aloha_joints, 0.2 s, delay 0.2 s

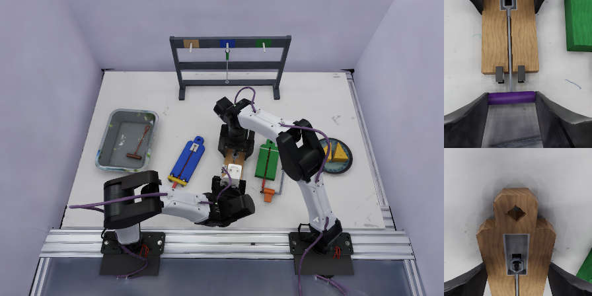R joints 38 128 100 -60 5 47, 314 -33 18, 7 -3 -100, -16 -99 2, 72. L joints -78 102 45 -1 -53 -53, 182 -12 26, 84 -15 -53, -17 -99 2, 55. Camera -148 8 966, 46 1 -89, 0 -100 -1
[-1.359, 1.774, 0.787, -0.017, -0.930, -0.921, 0.64, 0.669, 2.230, 1.753, -1.043, 0.080, 0.817, 0.83]

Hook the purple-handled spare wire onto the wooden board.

[-1.352, 1.804, 0.771, 0.072, -0.956, -0.870, 0.17, 0.666, 2.222, 1.731, -1.030, 0.073, 0.831, 0.36]
